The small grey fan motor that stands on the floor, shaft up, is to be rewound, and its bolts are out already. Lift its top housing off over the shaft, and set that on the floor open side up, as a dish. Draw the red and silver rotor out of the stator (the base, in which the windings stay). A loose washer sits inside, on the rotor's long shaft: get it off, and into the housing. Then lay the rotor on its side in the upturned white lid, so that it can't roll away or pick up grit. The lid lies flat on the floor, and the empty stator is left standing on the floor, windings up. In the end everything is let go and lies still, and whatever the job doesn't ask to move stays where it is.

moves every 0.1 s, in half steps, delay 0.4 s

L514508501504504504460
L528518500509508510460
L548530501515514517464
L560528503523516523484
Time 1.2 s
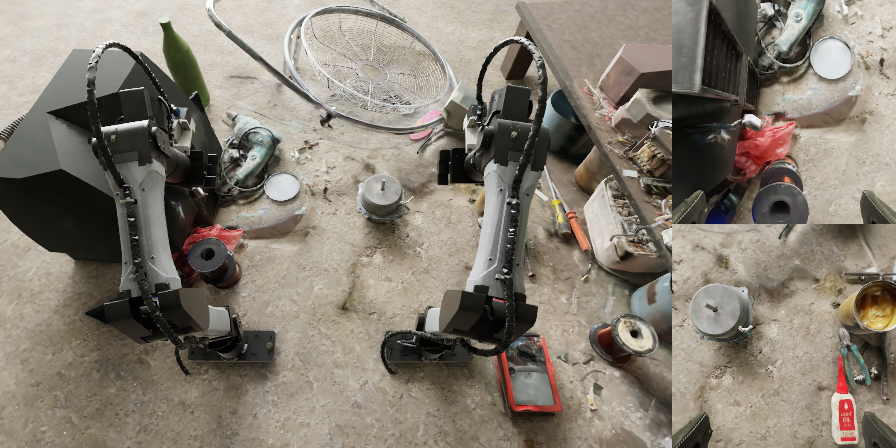C559 R560652369502588547600500496093 L422654371500589545600501498093

L546514507525510519492
R494504504500498500460 L543514514529508520500
R488508509500498500460 L545518519531508522500
R487508511500498500465 L545520515527508520500
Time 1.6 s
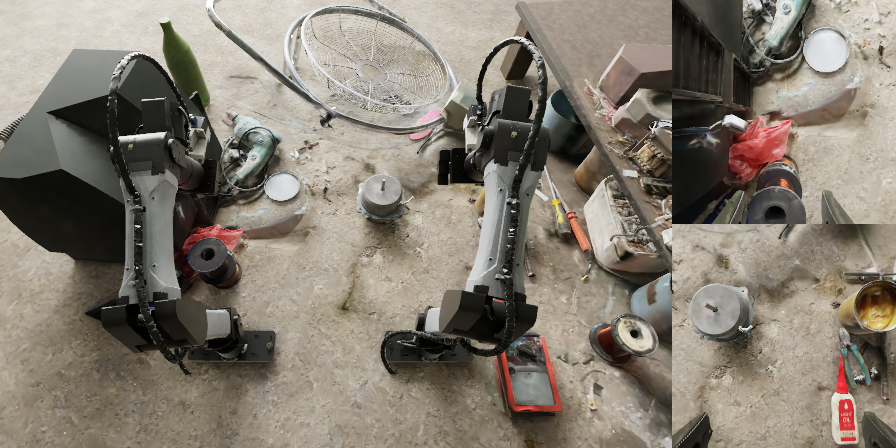C559 R560652369502588547600500496093 L428659370500589545599506490043

R477512519500496500486 L547516517529508520500
R471516526502496500492 L549514521533508522500
R473518526 L545514519531508520500
R472522532500498500500 L547516517531508520500
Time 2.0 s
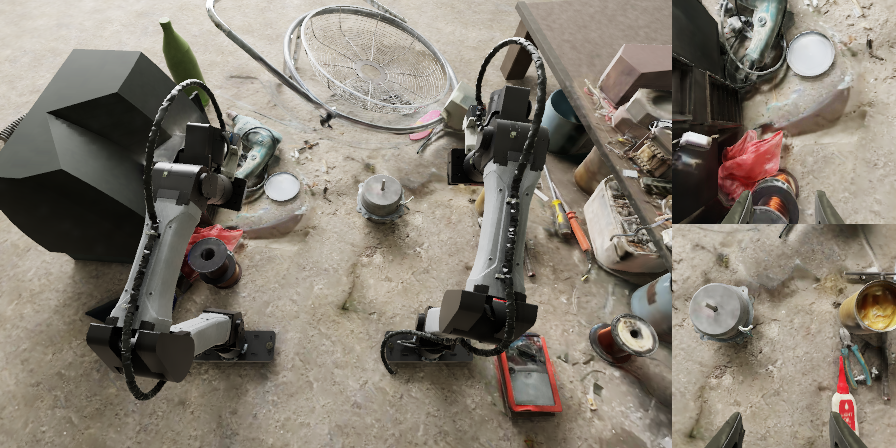C559 R559653370501589546600501496051 L439666369497585553596518478039

R468520536502498500500 L549514521535508520500
R470520534 L545510517533506516500
R470522534502498500500 L549512517533506516500
R468522538502498498500 L553510521535508516500
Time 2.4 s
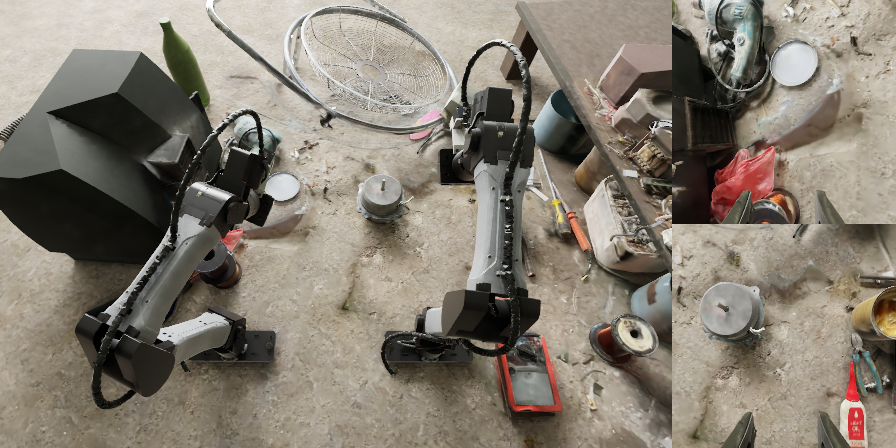C559 R554656372499589546600501500040 L449673370494579562590531469039

R470518536502498498500 L549512519531508516500
R468522536502496500500 L553518519531508518500
R468522536502498500500 L557518519531510520500
R470520532504498500500 L553514517529510518500
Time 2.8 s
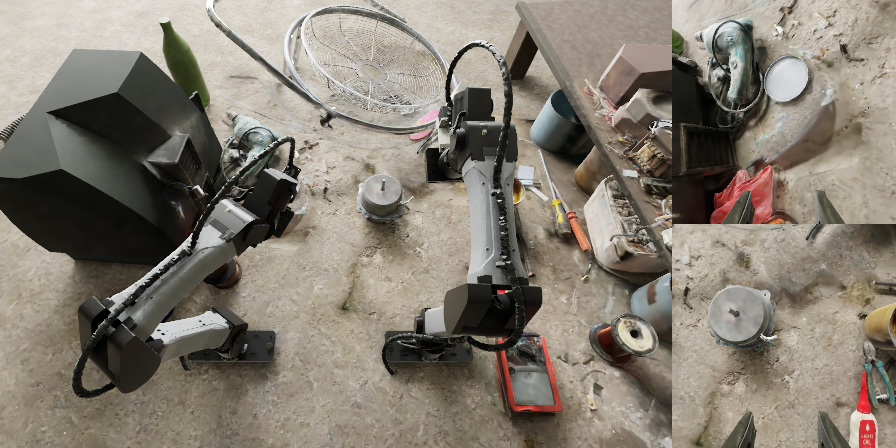C559 R549659376497589546600501504040 L458679370492570571582545465039

R466520536504496500500 L555516517529512518500
R466522538504496500500 L561516517533514518500
R470518536 L559514515529514516500
R466522536502496498500 L561516515529514518500
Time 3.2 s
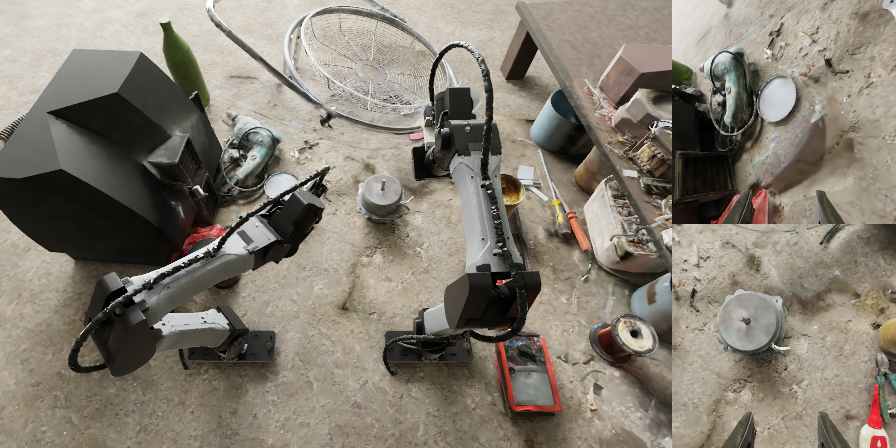C559 R543663381495589545600501507040 L468685371493562578573557462039

R464524536502496498500 L565512516533514518500
R468522534 L561512513531514514500
R470530532502496500500 L563516510529516516500
R472534532502496500500 L569512514531516516500
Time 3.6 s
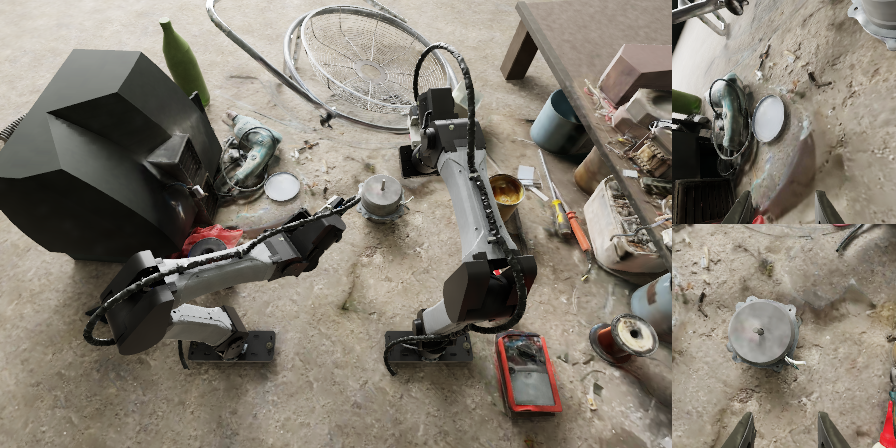C559 R538666385494589546599502511040 L478692371495553585561569461039

R474532528 L565506512529514512500
R476540529502496500500 L563508512529516516500
R480548527 L561504513531518516500
R485560523504498500500 L563502514535522520500
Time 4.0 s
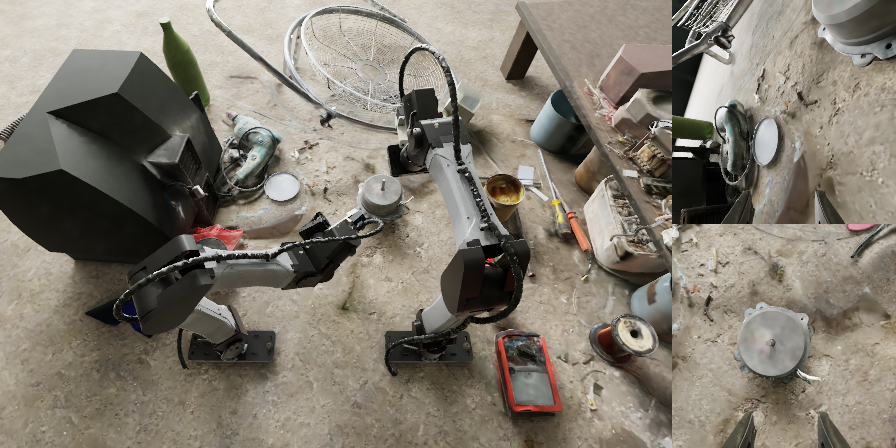C559 R532670389492589545599501514040 L488699372499543590549579463039

R487564521 L561502513535526524500
R491558521506496500500 L559494515537528524500
R493548522506496500500 L561486515537528522500
R493528522508496500500 L549480509529522512500
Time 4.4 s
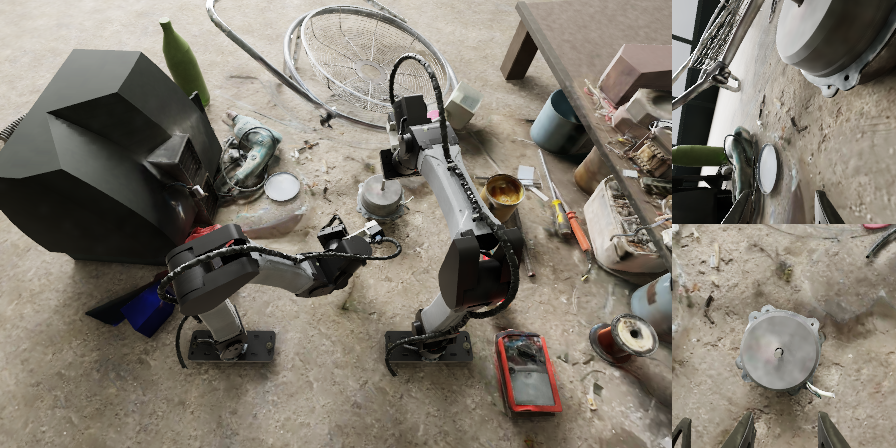C559 R529678392491589544599502517040 L497704373505534594534588467039

R493518520506496500500 L546478507527522511500
R495512514506496500500 L544478506524522507500
R495512510 L542486506523520509500
R496514506 L538488506518518507500
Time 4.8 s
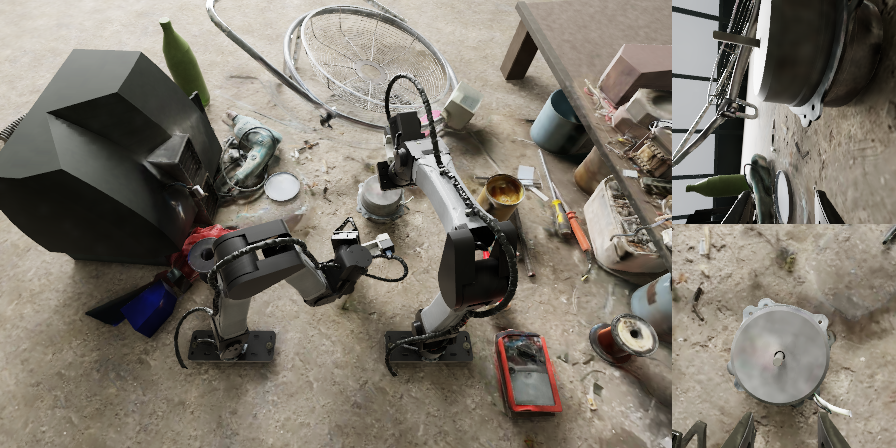C559 R529688393491590543599502517040 L505710375513522597514596476039

R496508506 L536482506516516503500
R496504506 L534482506516514501500
R496504504 L532486506514514503500
R498504504 L530492506514512503500
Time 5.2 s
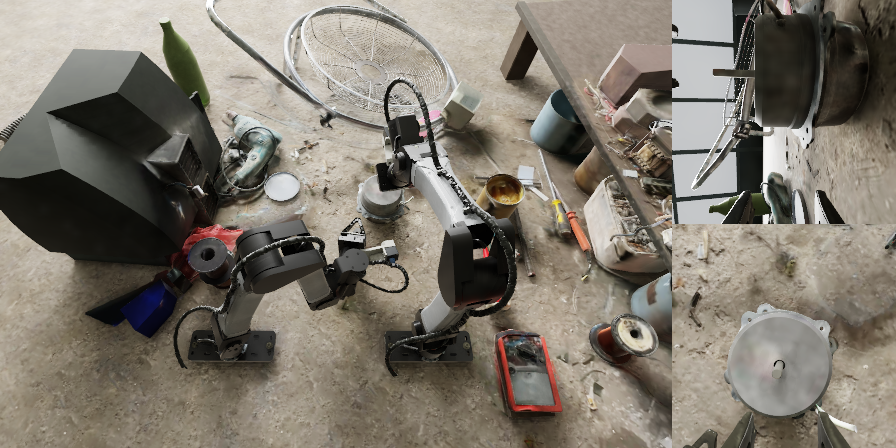C559 R529690394491589545598502517040 L509711376520515597503599484039

R498506502 L529492508512512503500
R498506502 L523490509510508499500
R498506502 L514488507508506498500
R498506502 L510488505506504496500
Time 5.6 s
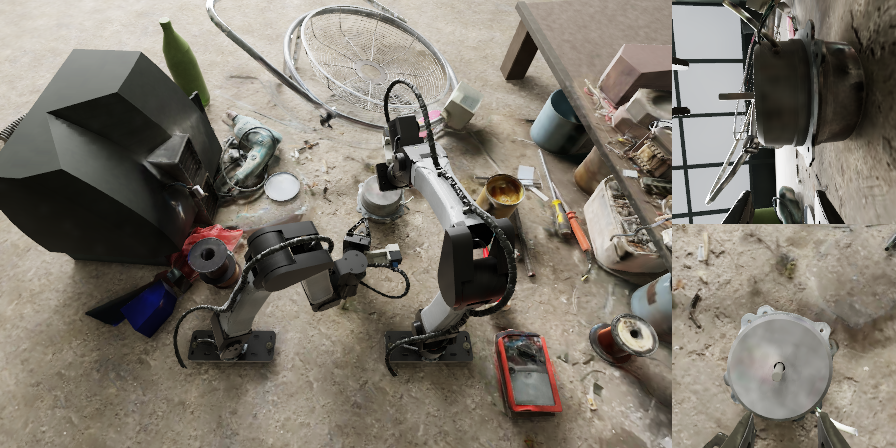C559 R528690395491588546598502517040 L513711376526511596498599489039

R498506502 L510490503504502496500
R498506502 L508492504504502496500
R498504502 L508494506502502494500
L508494506502502494500
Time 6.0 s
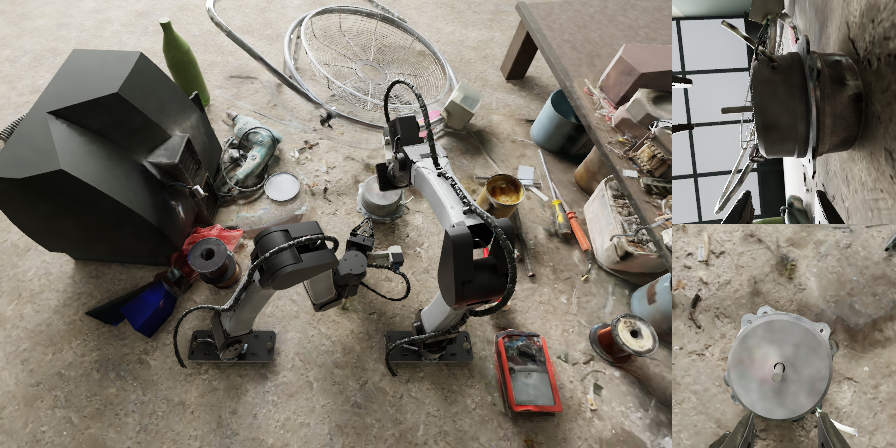C559 R528690395490588546598502517040 L515711376529508595494600493039

L508494504502502494500
L506494504502502494500
L506494506502502494500
L506494506502502494500
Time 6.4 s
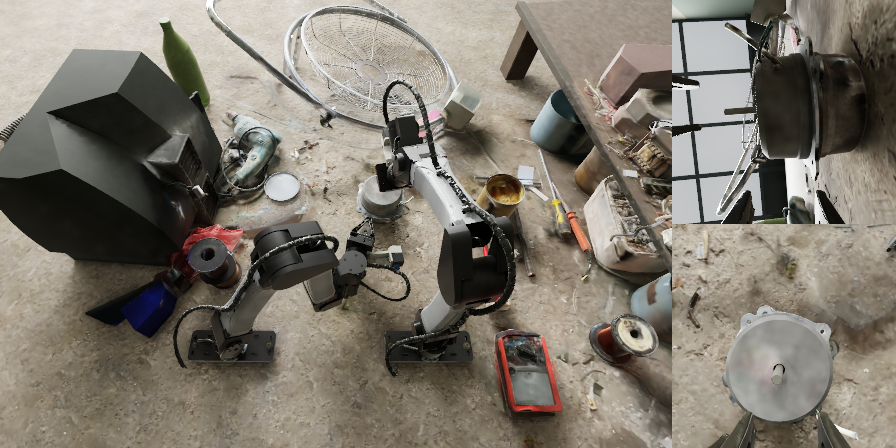C559 R528691395491588546598501518040 L515710376530508595494600494039

L506494506502500494500
L506494504502500494500
L506494504502500494500
L506494504502500494500
L506494504502500494500
L506494504502500494500
L504494504
L502496502
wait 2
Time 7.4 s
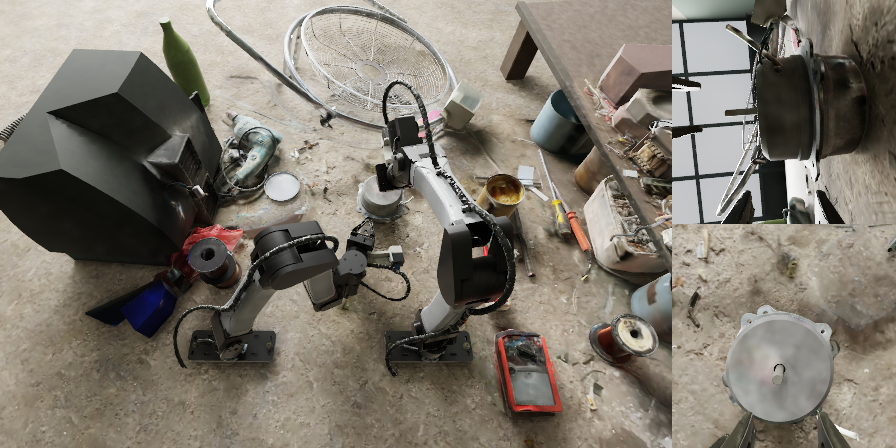C559 R528691395491588546598501519040 L516710377530508595494600494039

hold
R494516508 L509500510
R489532517 L517502517
R487548523500498500500 L523502523
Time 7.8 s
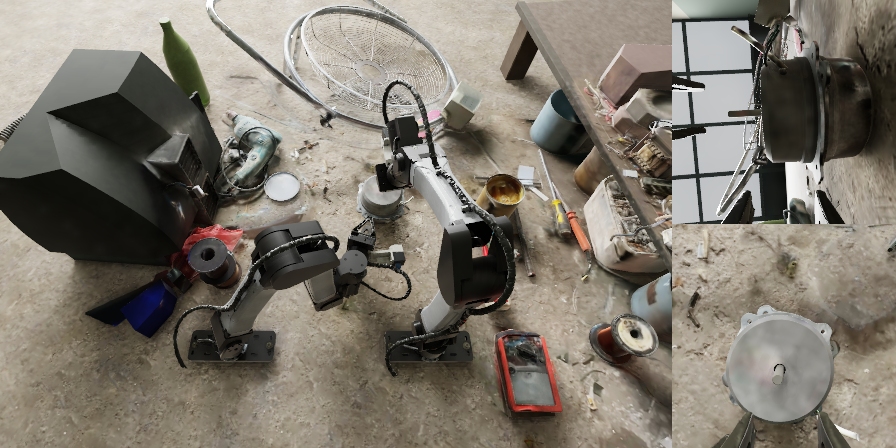C559 R528691395491588546598501519040 L516710377530507595496600494039

R489558525 L523506523
R493556522 L515512513
R495548522 L506514506496502506500
R497530516 L502516500496502506500
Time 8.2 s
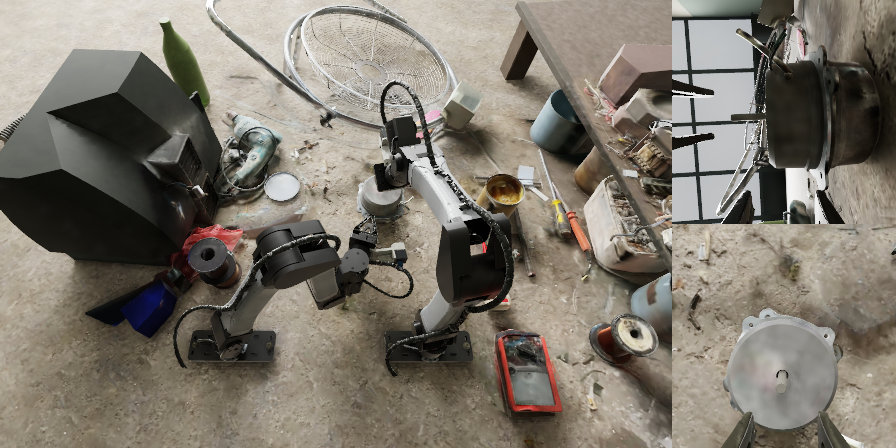C559 R527693397490588546598501520040 L518709378530505595498600495039

R498516508 L500514500496502506500
R500508504502500502460 L500514500496502506500
R500508500500500500460 L500512500498502506500
R502510496500500500483 L500512500498502504500
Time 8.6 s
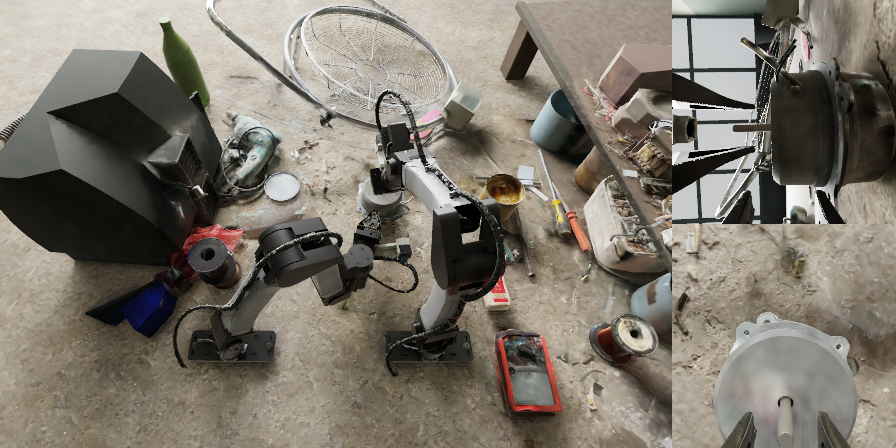C559 R526701400490589545598501520040 L520708381529504595499600496039

R502510496498500500493 L500510500
R502510496498500500493 L500508500
R502510496498500500493 L500504502
R500494504504500502493 L500504502
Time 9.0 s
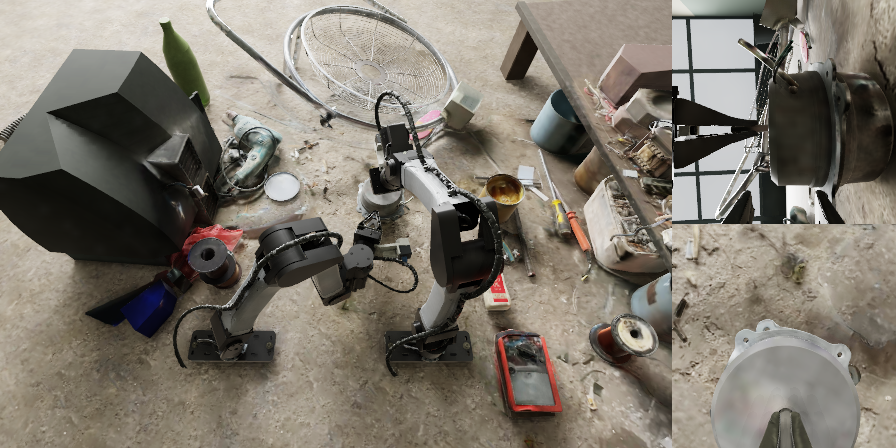C559 R526701401490588546598501520008 L520709381530505595498600496039

R499478514510500501493 L500504500
R495452524518500503493 L500504500
R494428536526500507493 L500506500
R494404536526500507493 L500506500
R492382539528500506493 L500504500
R492360539530500506493 L500504500
R492348541534500506493 L500504500
R494354536532500506493
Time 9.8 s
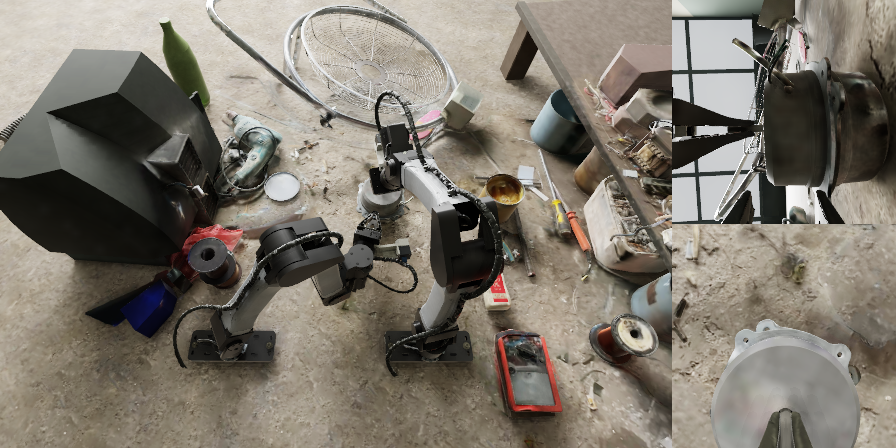C559 R526701401490588546598501520008 L520709381530505595498600495039

R494356536535500508493 L500504500
R492366539537500508493 L500504500
R492380539539500508493 L500504500
R494392536537500508493 L503504510
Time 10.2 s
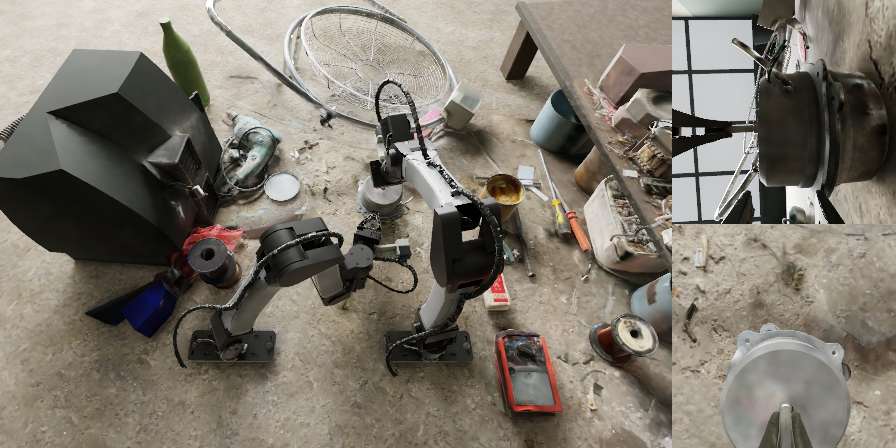C559 R526695401490589545598501520008 L520709381530505595498600495039

R494394534537500508493 L507504522
R494390536537500508493 L510504531
R492388541539500508493 L514504533
R492384542541500508493 L511506519
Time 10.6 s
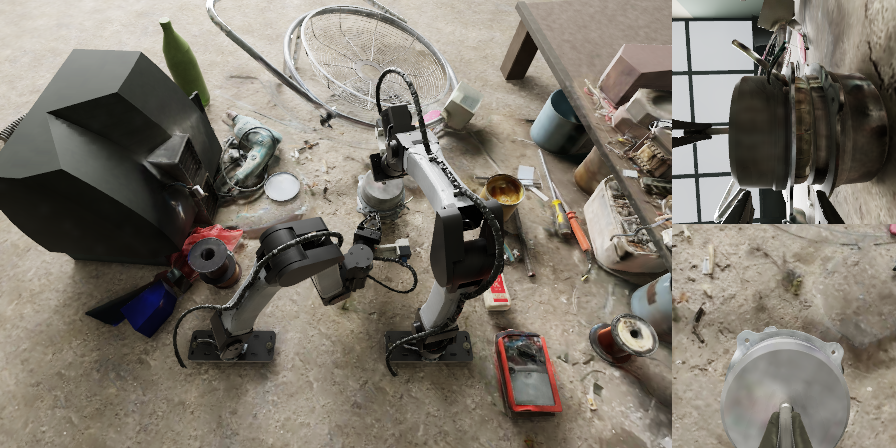C559 R525690402490589545598501520008 L520709381530505595498600495039

R492384542541500508493 L508506508
R492386541539500508493 L506508502498502506461
R492388541539500508493 L504506502498502504461
R492408539537500508493 L502510498498500504484
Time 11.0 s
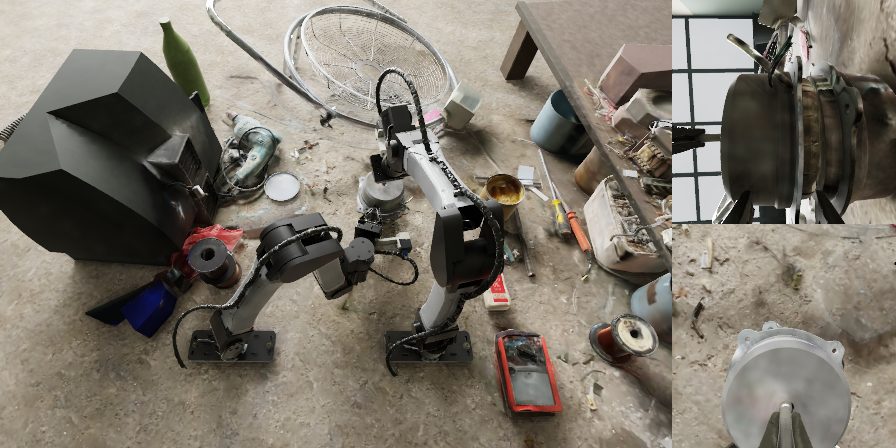C559 R526690401490590543598501520008 L521709385530505595499600495039

R492432537535500508493 L502516494
R492458535533500508493 L500522492
R494484534530500506493 L499528490
R492488535530500506493 L498518492
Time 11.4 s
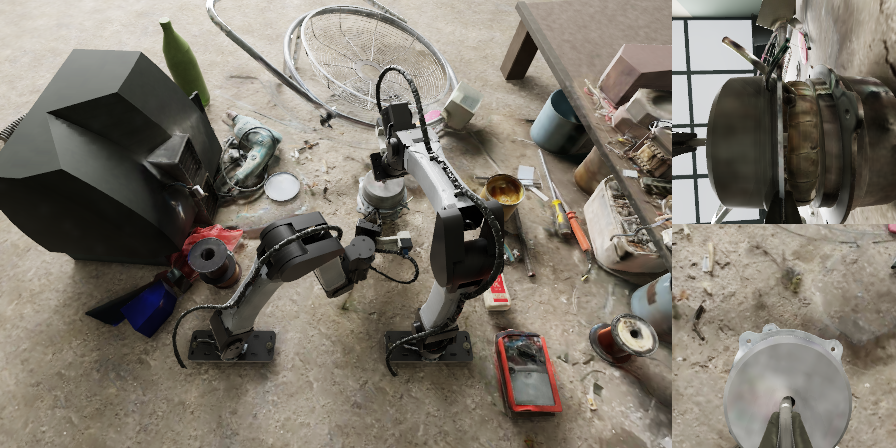C559 R526689401491589544598501520008 L521709386530505595498600495002

R492484535528500506493 L498502494
R492478535528500506493 L500486494504500496498
R490478537529500508493 L500484496504500494498
R492484533524500507493 L500484496504500494498
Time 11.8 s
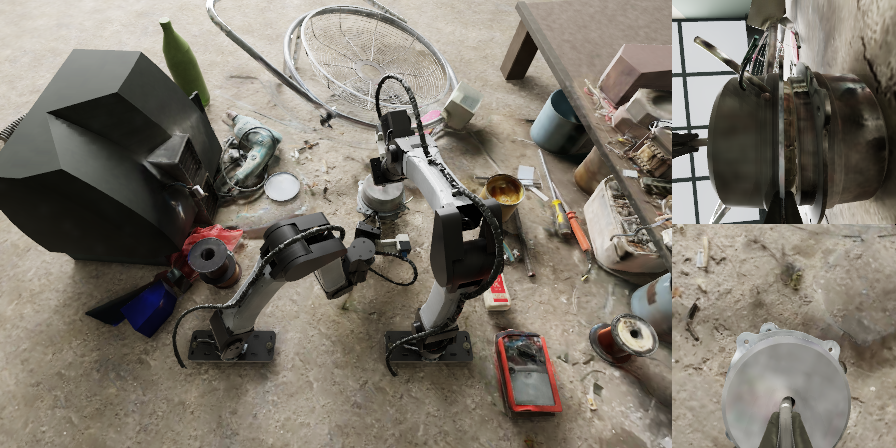C559 R526694401491589544598500520008 L521714386530508595495600493002

R494496528520500507493 L500484496504500494498
R497512512508500504493 L500484496504500494498
R500528496496500500493 L500484496504500494498
R500524496494500500533 L500484496504500496498
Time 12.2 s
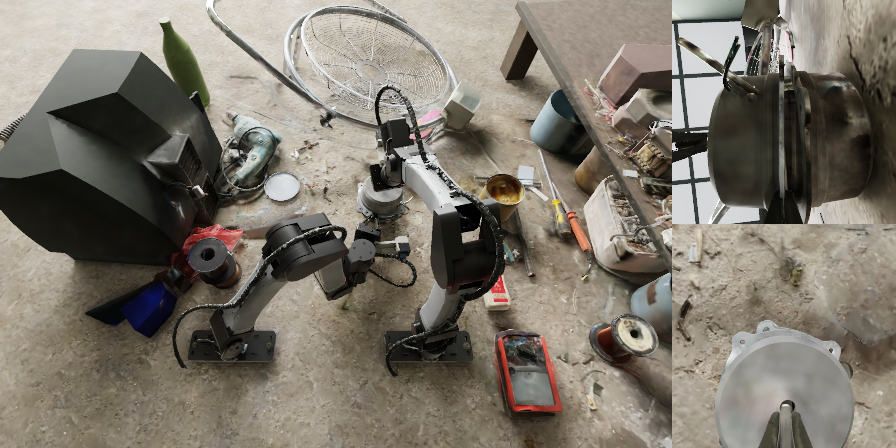C559 R526698401491588546598500520008 L521715386530509595494600493002

R500500498498500500533 L502486498
R502478496498500500524 L502486498
R502458496 L502486498
R502428492 L502486498
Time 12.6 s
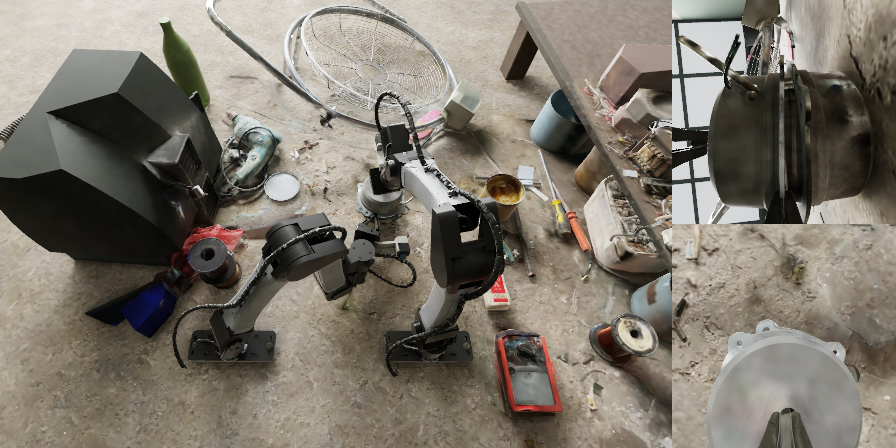C559 R526701401490588546598500520012 L521715385530509595494600493002

R503408488 L502486498
R505412480 L502486498
R508408467 L502472498
R510404459 L502458498
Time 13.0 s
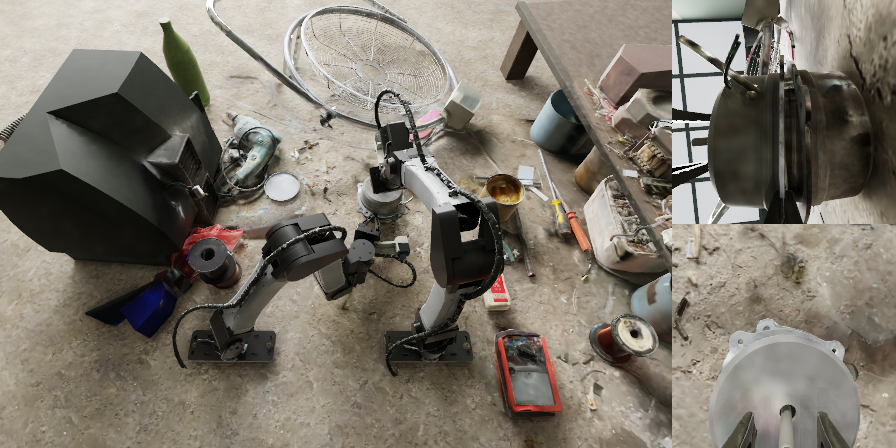C559 R526699401490588546598500520039 L521715385530509595494600493002

R510402457 L502446498
R509390453 L502420498504500494498
R511384449 L504398498504500492498
R511398449 L504374500509498487498
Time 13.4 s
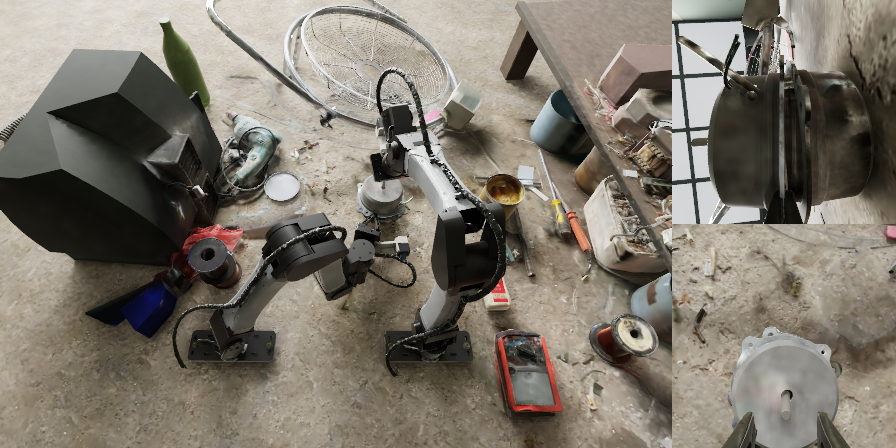C559 R526687401490588546598500520039 L521715385530509595494600493002

R511416451 L504354500513498483498
R510454455494500500500 L500384502511498487498
R508478463492500500500 L498430504506496498498
R507488474 L500464506
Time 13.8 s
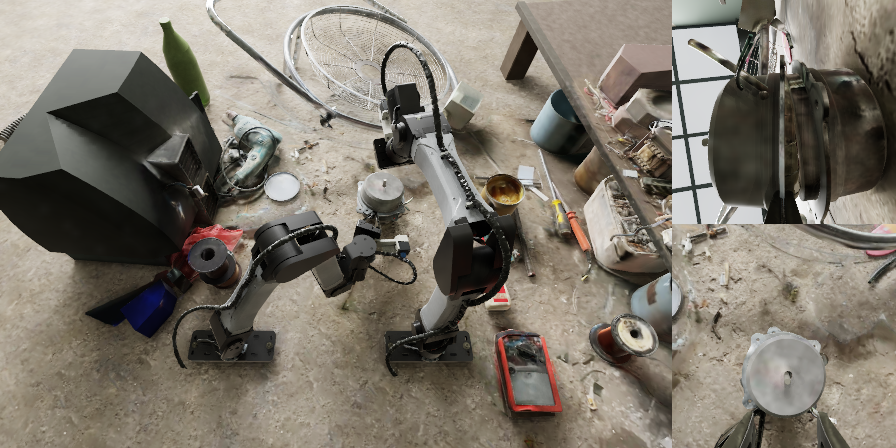C559 R526671398490587548598500520039 L521709385531511594490599492002

R505486480 L500474506500498506498
R503482488 L502466506
R503484490 L502452506504498496498
R503482490 L502448506506498494498
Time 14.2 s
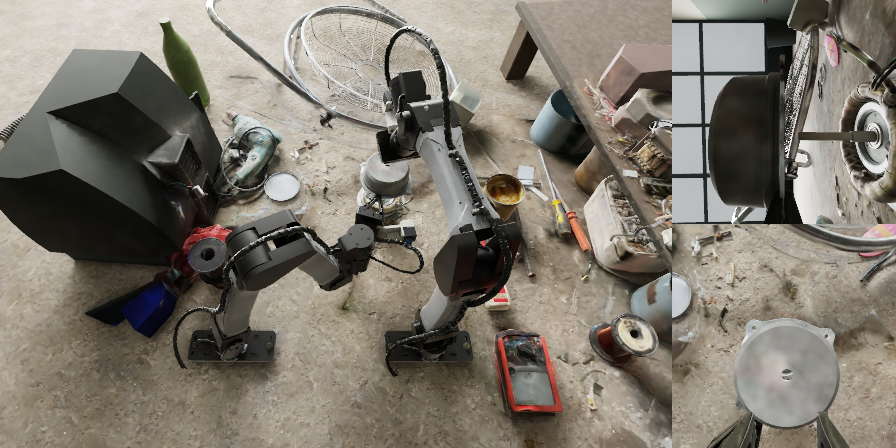C559 R527665395490588546598500520039 L521692385531502595499600498002

R504482492 L504450506506498494498
R504482492 L504454506504498496498
R504482492 L504458508504498496498
R504482492 L504460508504498494498
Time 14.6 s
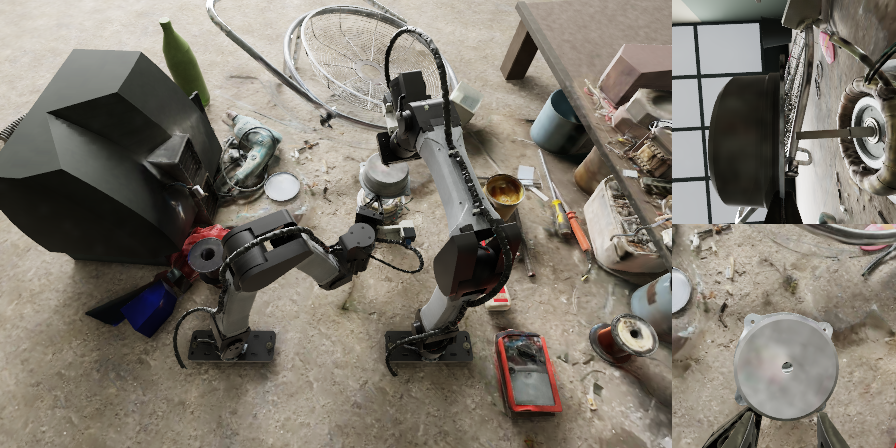C559 R527665394490589544598501520039 L521692385531503595496600498002

R504482492 L506462508504498494498
R504484492 L504464508504498494498
R504486492 L504462508504498494498
R504486494 L504464508504498494498
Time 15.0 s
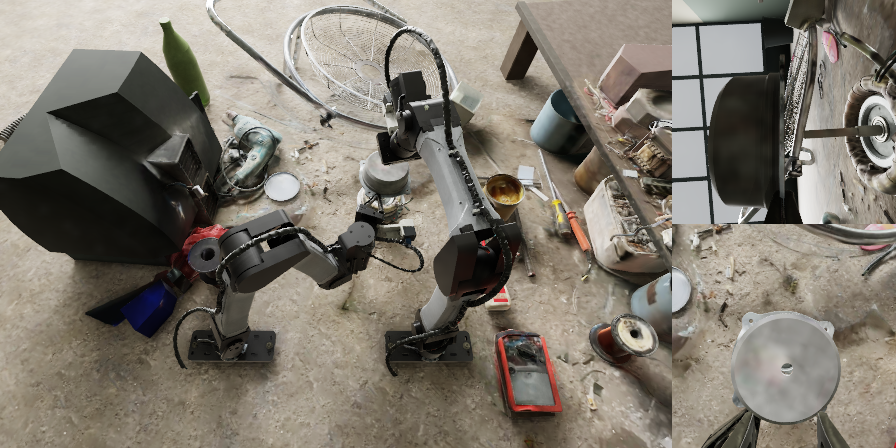C559 R527665394490589544598501520039 L521690385531503595495600498002

R504486494 L504464508504498494498
R504486494 L504464508504498494498
R504486494 L504464508504498494498
R504486494 L504464508504498494498
R502486494 L504466506504498494498
R500488494 L500476504
R500490496 L498492502
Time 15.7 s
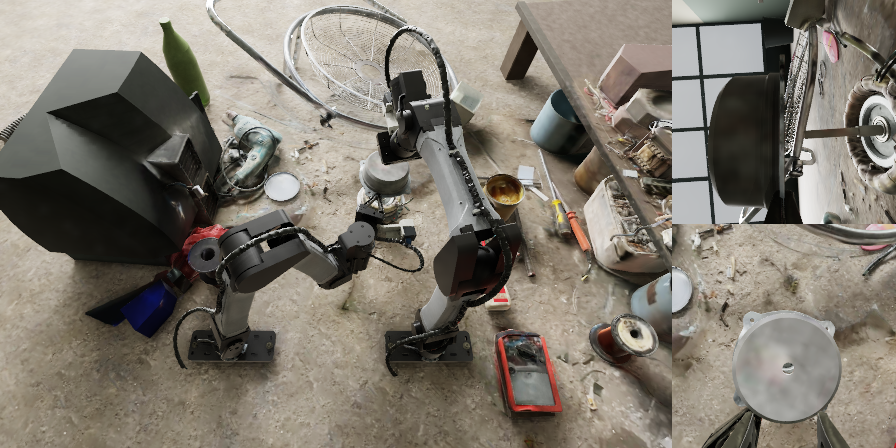C559 R527664393490589544598501521039 L521690385531503595495600499002

R502496498 L498502502
L498504502
hold
hold
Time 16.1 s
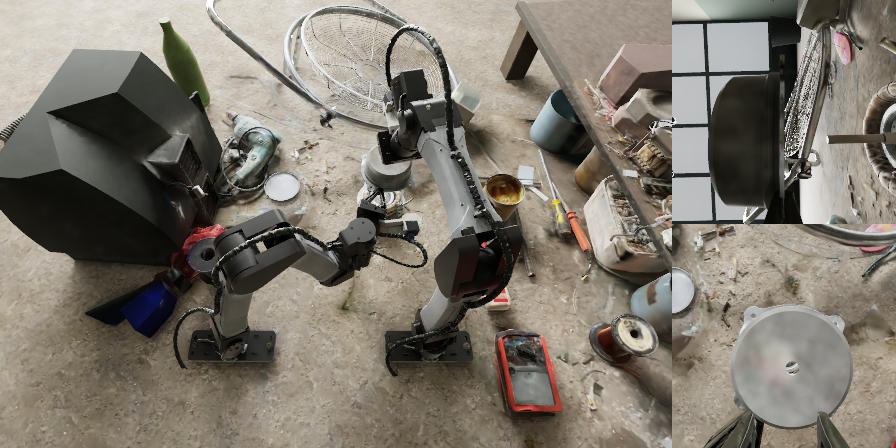C559 R527663393489589545598501521039 L522685385531500595498600501002

hold
hold
hold
hold
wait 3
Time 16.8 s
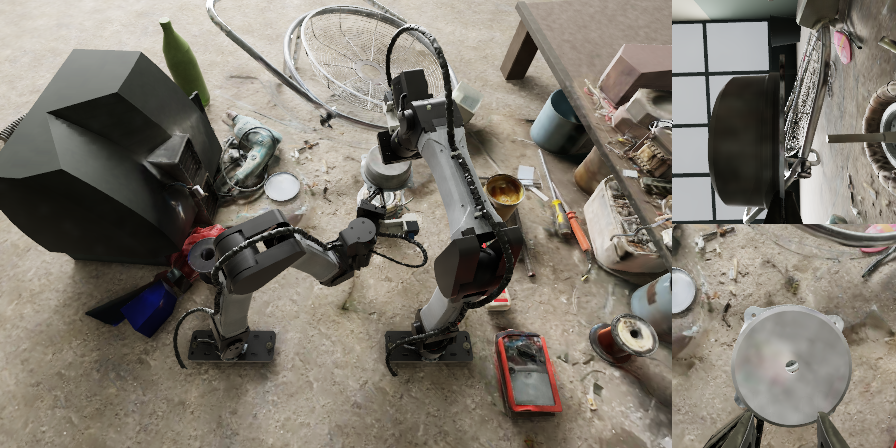C559 R527663393489589545598501521039 L522686385531500595498600500002

L523502483498508500498
L544502467498514500498
L565502452496522500498
L579500441496526500498
L577506444496526500498
L575512446494526500498
L577520446494526502498
L575526448492526504498
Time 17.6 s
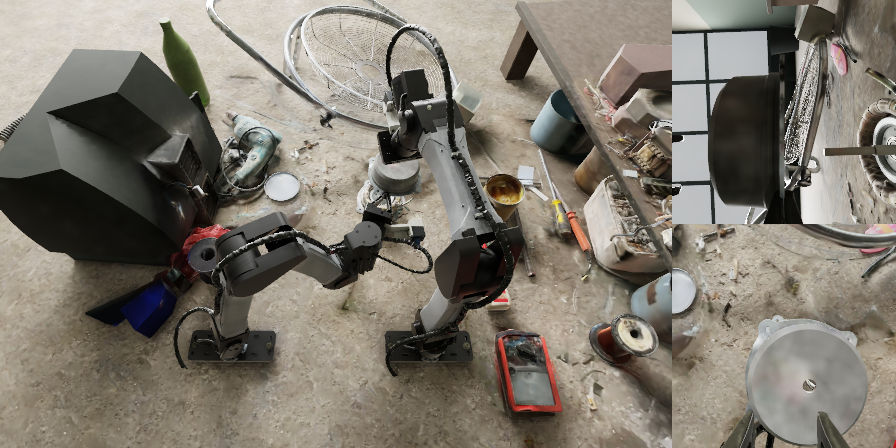C559 R527662393489589545598501521039 L527685381536501593497600500002

L573546450488526497498
L569564452481524491498
L562584456475522481498
L558592459470520472498
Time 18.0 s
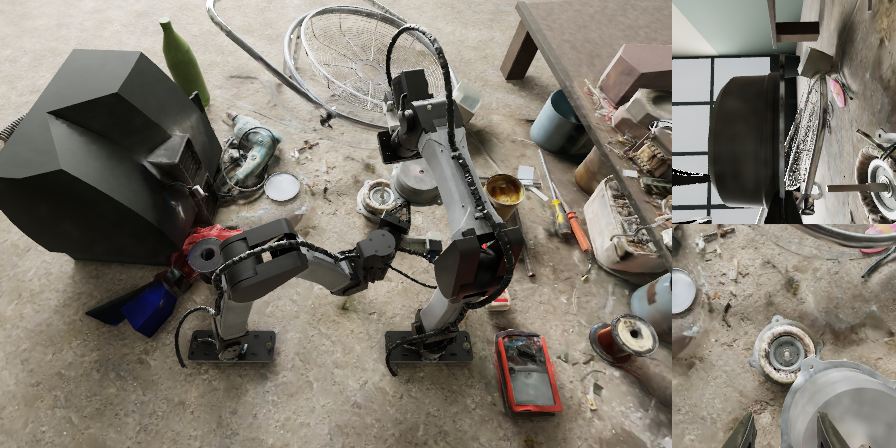C559 R527662393489589545598501521039 L538682372547501588498600500002

L552586463470518464498
L548576465470516458498
L535544474448508427498
L521518483424502400498
